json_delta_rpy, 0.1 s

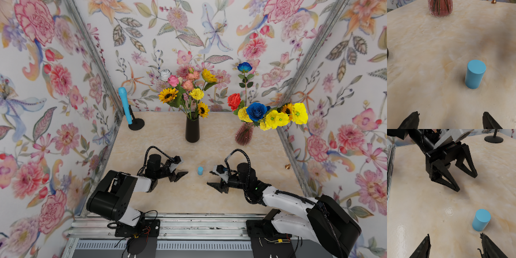R 200 -39 111, 29 88 -38, 95 -32 -1, 58. L 277 103 67, 41 -83 -38, -90 -43 -3, 66. Camera -117 55 881, 63 -1 -77, 0 -100 1

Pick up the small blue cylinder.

{"right": {"position": {"x": -3.9, "y": 2.1, "z": 0.9}, "rotation": {"roll": 0.0, "pitch": 0.1, "yaw": 0.9}, "grip": 0.61}, "left": {"position": {"x": -1.7, "y": -3.8, "z": 0.5}, "rotation": {"roll": -0.3, "pitch": 0.0, "yaw": -1.1}}}
